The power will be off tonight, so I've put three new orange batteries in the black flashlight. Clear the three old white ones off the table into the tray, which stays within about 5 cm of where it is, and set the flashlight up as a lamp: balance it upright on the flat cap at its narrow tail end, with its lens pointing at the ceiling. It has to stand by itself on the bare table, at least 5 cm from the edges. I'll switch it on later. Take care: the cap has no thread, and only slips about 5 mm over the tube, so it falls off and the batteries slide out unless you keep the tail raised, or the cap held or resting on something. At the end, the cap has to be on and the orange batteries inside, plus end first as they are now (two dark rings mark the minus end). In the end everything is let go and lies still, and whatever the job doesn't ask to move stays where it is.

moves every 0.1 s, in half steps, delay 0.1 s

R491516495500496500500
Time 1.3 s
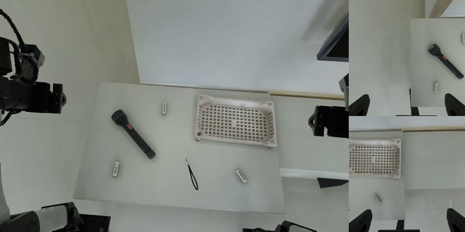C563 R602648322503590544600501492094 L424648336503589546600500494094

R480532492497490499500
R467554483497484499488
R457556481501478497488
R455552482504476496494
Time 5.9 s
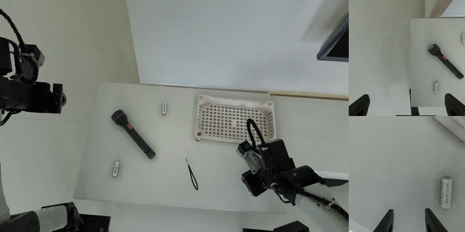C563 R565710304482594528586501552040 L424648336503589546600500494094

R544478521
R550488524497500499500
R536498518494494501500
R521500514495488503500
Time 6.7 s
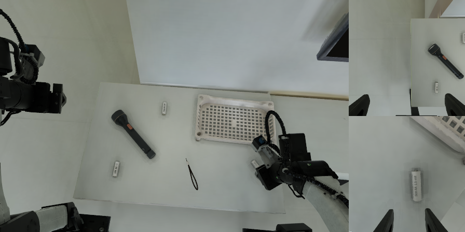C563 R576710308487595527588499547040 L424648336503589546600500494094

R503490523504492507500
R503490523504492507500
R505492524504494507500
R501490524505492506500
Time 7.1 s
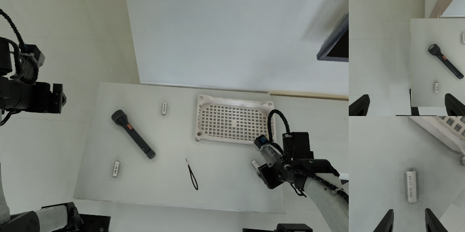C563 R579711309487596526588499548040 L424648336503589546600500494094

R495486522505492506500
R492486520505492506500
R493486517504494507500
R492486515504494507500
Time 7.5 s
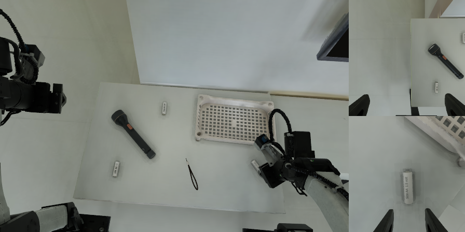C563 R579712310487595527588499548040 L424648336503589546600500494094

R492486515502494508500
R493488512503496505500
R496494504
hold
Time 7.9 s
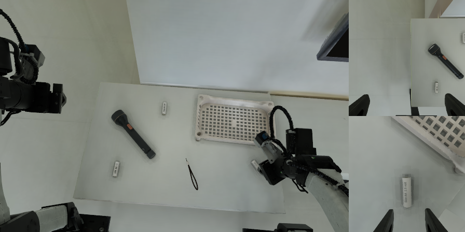C563 R579710312484595528587500550040 L424648336503589546600500494094

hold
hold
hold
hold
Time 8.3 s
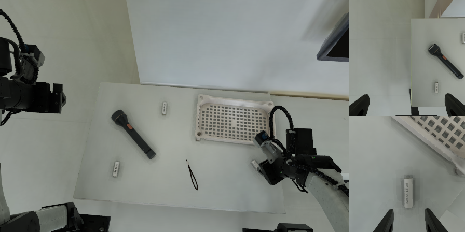C563 R578710312483594528586501551040 L424648336503589546600500494094

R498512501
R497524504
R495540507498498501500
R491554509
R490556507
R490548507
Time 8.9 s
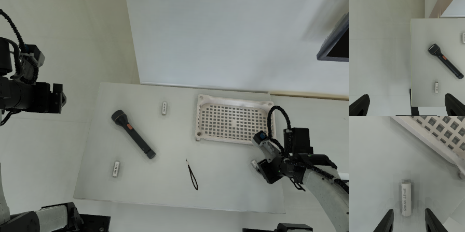C563 R578714314483595527586501551040 L424648336503589546600500494094

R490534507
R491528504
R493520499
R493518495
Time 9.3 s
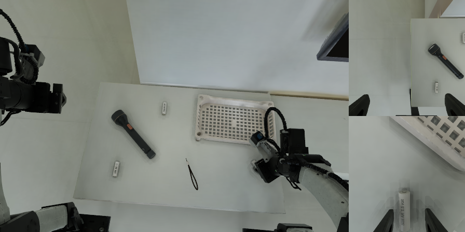C563 R578718316483594528586501551040 L424648336503589546600500494094

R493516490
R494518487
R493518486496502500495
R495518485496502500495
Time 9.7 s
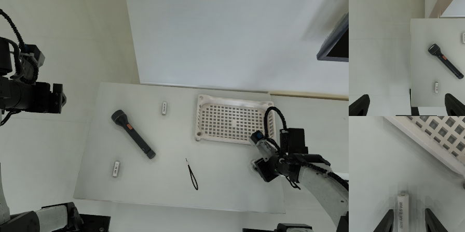C563 R578718316482594529586500552039 L424648336503589546600500494094

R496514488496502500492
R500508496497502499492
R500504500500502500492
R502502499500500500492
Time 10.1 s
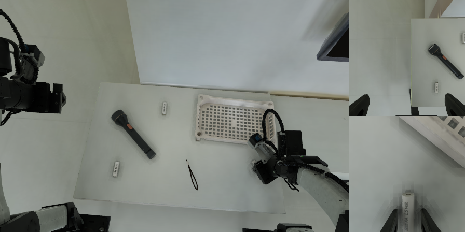C563 R577720315482595527586501551028 L424648336503589546600500494094

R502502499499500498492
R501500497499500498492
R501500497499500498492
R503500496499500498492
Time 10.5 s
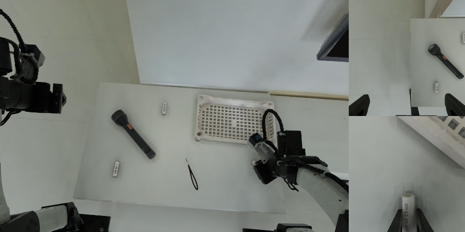C563 R577720315482594528586501551017 L424648336503589546600500494094

R504500498499500498494
R504500498499500498495
R504500498499500498495
R504500498499500498495
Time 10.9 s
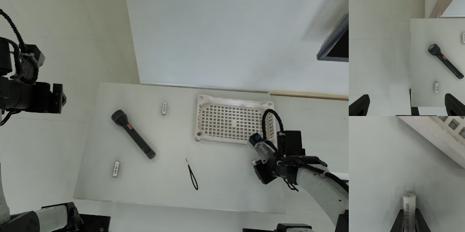C563 R577720315482594528586501551014 L424648336503589546600500494094

R502478504500500500506
R502456508
R504430516
R503410525
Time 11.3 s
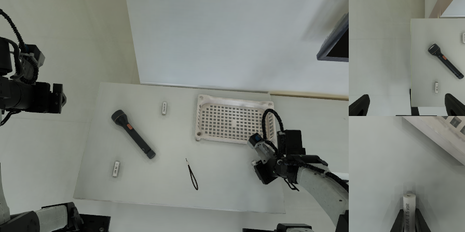C563 R577718315482595526586502551014 L424648336503589546600500494094

R502420521
R502440508
R503464496
R503474496
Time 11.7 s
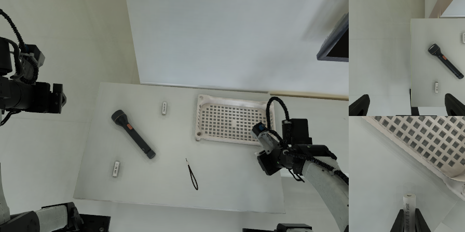C563 R577709319482594528586501551014 L424648336503589546600500494094

R503478501
R502476508
R501476511
R502476513506500499500
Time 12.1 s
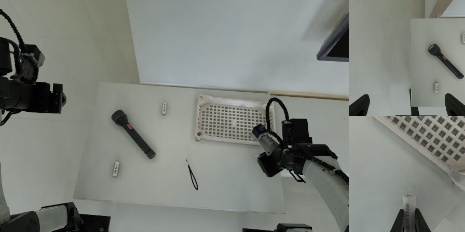C563 R577709317482595525586503551014 L424648336503589546600500494094

R501480511506500499500
R503488505
R501496502
hold
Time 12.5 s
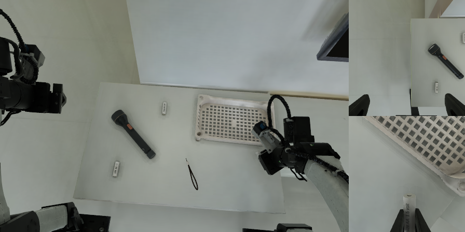C563 R577706318482594527586501551014 L424648336503589546600500494094

hold
R503496519
R504494536
R506494562
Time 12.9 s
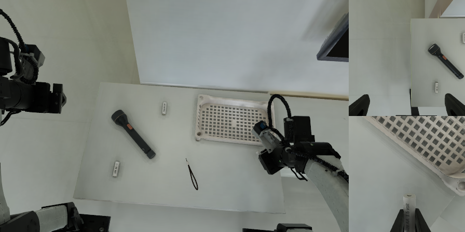C563 R577705320482594528586501551014 L424648336503589546600500494094

R507500577
R507504572
R507502577
R508502579
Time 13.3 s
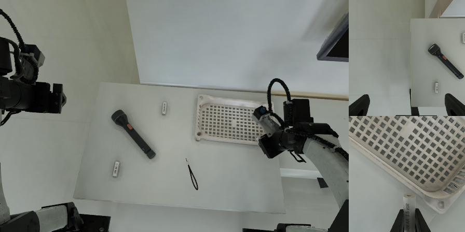C563 R578703331482594528586501551014 L424648336503589546600500494094

R508502583
R507524577
R506544571
R505550551
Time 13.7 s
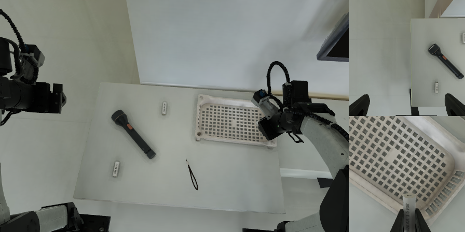C563 R579702345483594529586500551014 L424648336503589546600500494094

R503564538
R503574530
R503574523
R502578513
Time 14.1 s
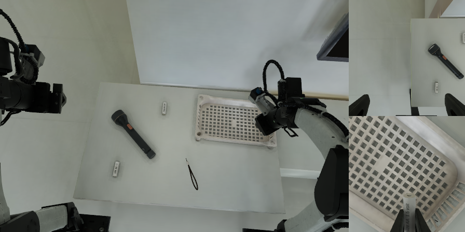C563 R579708349483595527586501551014 L424648336503589546600500494094

R503558505
R503540505
R501532502500500500515
R501532497498500501515
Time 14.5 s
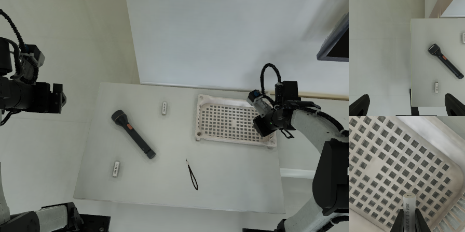C563 R579714351483594528586501551016 L424648336503589546600500494094

R500532496496500500510
R501530493
R500520496
R500508496
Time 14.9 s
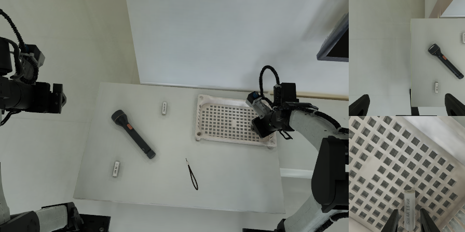C563 R579717351483595527586501551028 L424648336503589546600500494094

R500470500
R500438500
R500408500
R501382502
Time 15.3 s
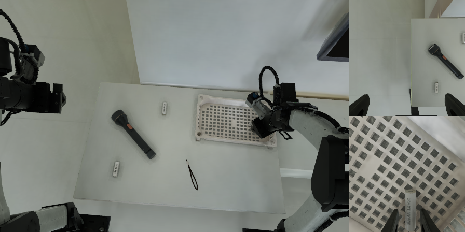C563 R579716351483595526586502551028 L424648336503589546600500494094

R500400496
R500430487
R500462482
R500472482
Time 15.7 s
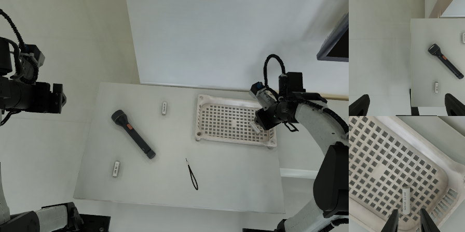C563 R579706353483594529586500551028 L424648336503589546600500494094

R500470491
R500470496
R499470498
R500474500
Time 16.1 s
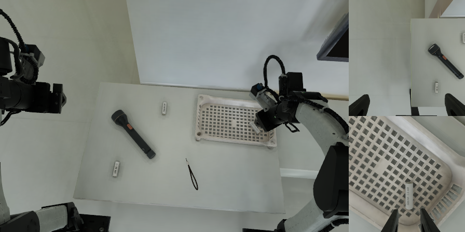C563 R579705351483595525586502551028 L424648336503589546600500494094

R500484500
R501494502
hold
hold
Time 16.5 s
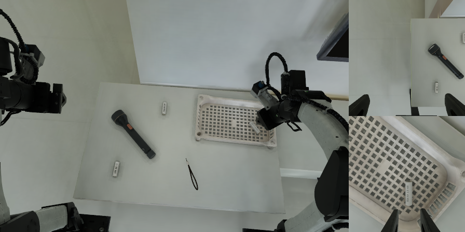C563 R579702351483595527586501551028 L424648336503589546600500494094

hold
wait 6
R495494485507496505500 L510516493498500501500
R491482469512494510500 L518534487496500500500
R485470452520492517500 L529556477492498502488
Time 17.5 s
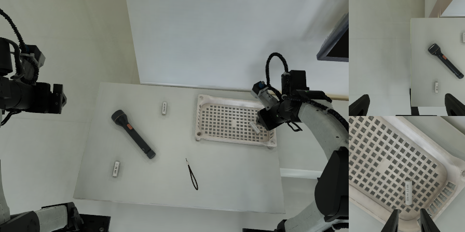C563 R580702350483595527586501551028 L425650336503589545600500494094

R476458447527488522500 L535560472494498501488
R471458450530486525500 L534556474499496503493
R468462453530484525500 L530556476499492503490
R466464454529484526500 L530558480499492503491
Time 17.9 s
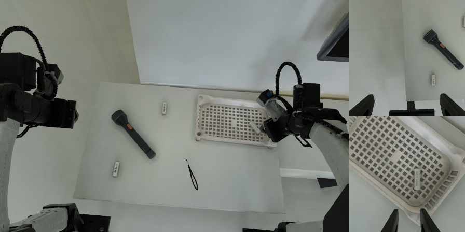C563 R579695340475590536584502554028 L431661330505593537600499491080

R466464454529484526500 L530562480499492503495
R470474470524486522500 L519542488502490504500
R470474470524486522500 L519540488502490504490
R470472466525484523500 L523546488502490504491
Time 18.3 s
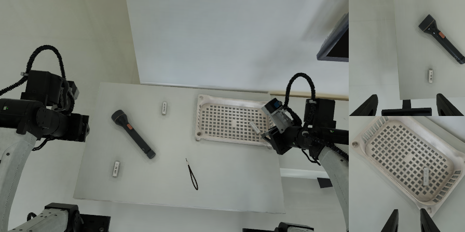C563 R577689333466583545582502557028 L437672325504595532600499490071

R468468453526484525500 L530562479497492504495
R470472466521486521500 L519546484499492503500
R468472462522484522500 L519544488501490502491
R467476456520482523500 L524548486501490502491
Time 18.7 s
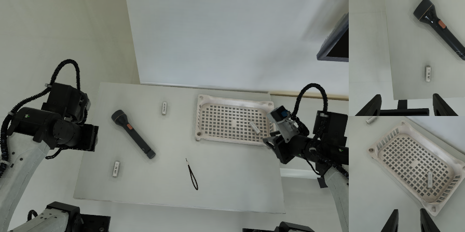C563 R575684327459574553579501561028 L442681321503596527600500490062

R467474443521482525500 L533564477498492501495
R466478454518484522500 L522546485501492502500
R465480452514482524500 L521544488501490502490
R465484448512482525500 L525548488501490502491
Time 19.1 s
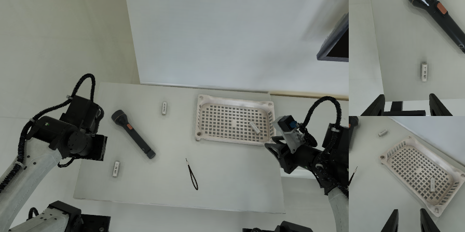C563 R574678321452564560577498564028 L447691317502597522599500490054

R466482441515482526500 L530564479496492502495
R464486451513482522500 L520550486499492503500
R465492461508482521500 L518546491499490503492
R471500472504484518500 L517542494499490503492
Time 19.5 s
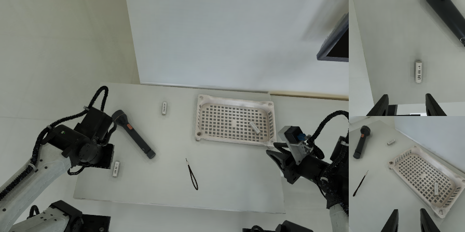C563 R572674315447556564575497566028 L452698313502598519599500490047

R476502474502488517500 L515546490497492504500
R477502476504488516500 L511542490497492504500
R478502478503490514500 L508534494497492504500
R478506482500490513500 L506528495498494505500
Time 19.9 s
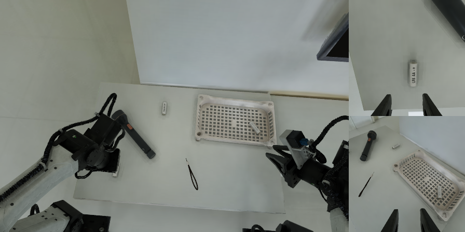C563 R571672312443552563573497568028 L456704311502598518600499491039

R479508486500490513500 L500520496500494504500
R483510488499492512500 L499520494500496504500
R484510490497492513500 L496520493498496505500
R484510490496494511500 L498522492498496505500
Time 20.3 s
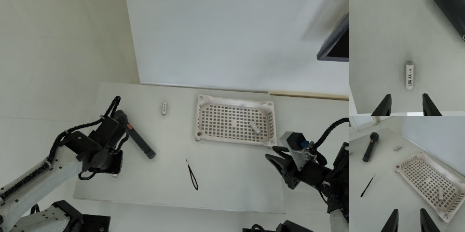C563 R570672312441550563572497569028 L457707311503599517600499492039

R484510490496494511500 L500524491496496506500
R488508493498494510500 L498524492496496506500
R491504495499496507500 L496518493498496505500
R495500498 L493514495500496504500
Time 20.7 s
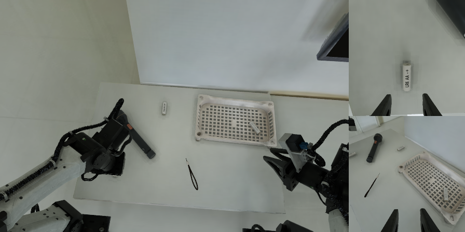C563 R569673311438549562571501570028 L458709310502599516600499492039

L493510495500496504500
L491508495498496505500
L491508495498498505500
L490508494498498505500
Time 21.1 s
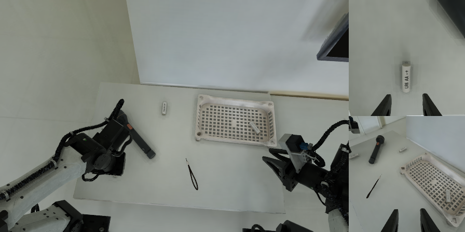C563 R568673310437548561570502571028 L458709310502599516600499493039

L490508494498498505500
L493506495
L496504497
L496502497
hold
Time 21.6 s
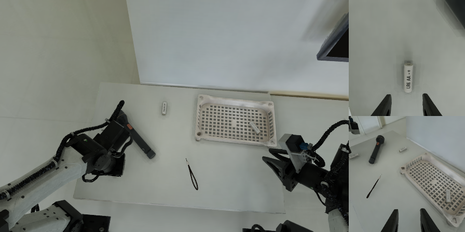C563 R568673310437548561570502571028 L458710310501599516600500493039

hold
hold
L500514500
L503526501500504500500
L504540504
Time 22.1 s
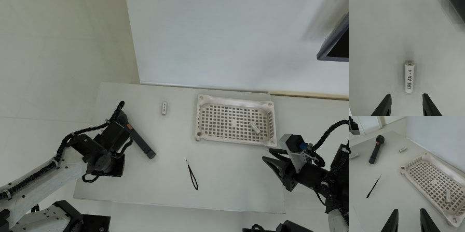C563 R568673310437548561570502571028 L457711309500599515600501494039

L511544513504506498500
L513538518505506497500
L514530520507506496500
L514518520508506494500
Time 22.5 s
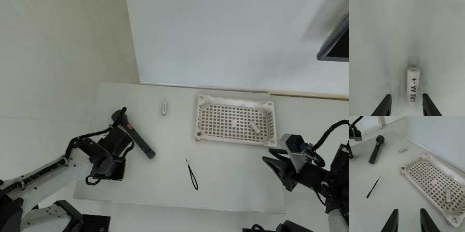C563 R568673310437548561570502571028 L457719308498599512600503494039

L513510518506506495500
L510504515505506497500
L509502513505506497500
L508500512504506498500
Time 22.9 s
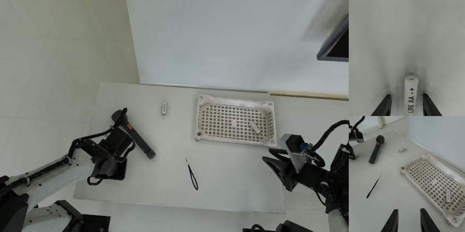C563 R568673310437548561570502571028 L457721309499599514600502494039

L508500512504506498500
L508500512504506498495
L508500512504506498495
L505500511504506498492
L504500509504504498492
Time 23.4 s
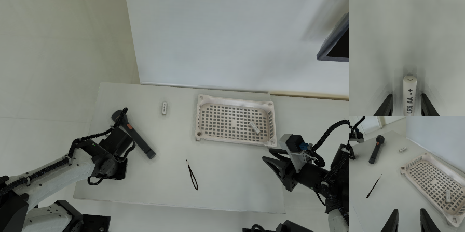C563 R568673310437548561570502571028 L458721310500599514600502493034

L504500507504502498492
L500500504502502499492
L499500503500502500492
L497500499500500500492
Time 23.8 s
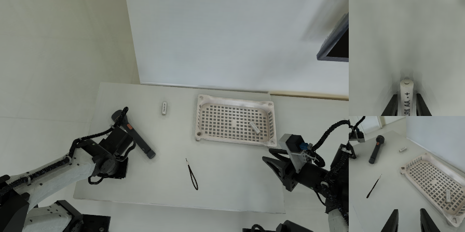C563 R568673310437548561570502571028 L458721311501599516600501491023

L499500498498500501492
L498500496498500501493
L498500496498500501494
L498500496498500501495
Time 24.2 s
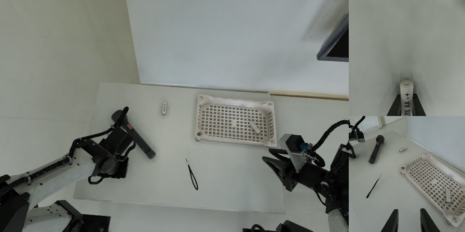C563 R568673310437548561570502571028 L459721311501599516600501491014

L498500496498500501495
L502478499498500501506
L508456503
L515430508
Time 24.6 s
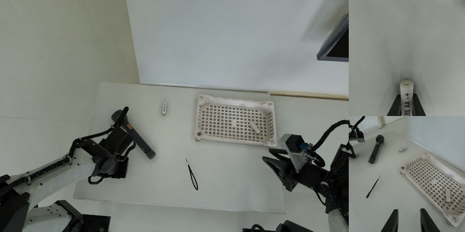C563 R568673310437548561570502571028 L459721311501599516600501491014

L519412511
L514422502
L505438493
L498460487
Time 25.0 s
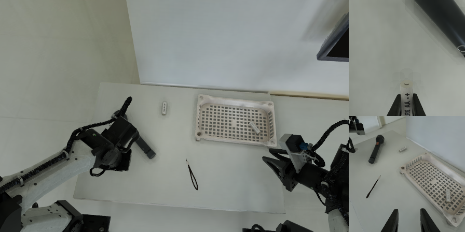C563 R568673310437548561570502571028 L462712314501599517599500489014

L497472490
L499476494
L501476497503494496500
L502476499504494496500
